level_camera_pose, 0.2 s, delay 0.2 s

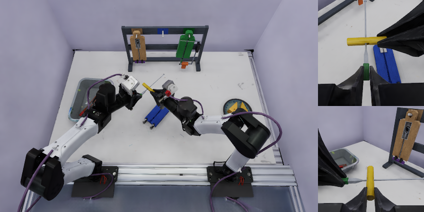R -31 778 474, -71 -7 70, 70 -3 71, 13. L -96 780 458, 67 33 67, 70 0 -71, 10. Camera 966, -1 89 46, 100 1 0
R492695369429493570570497571013 L476695365567533567570500429010

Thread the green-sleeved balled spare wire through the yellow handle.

R492694369429492570570497571000 L480693368567531568571500430000
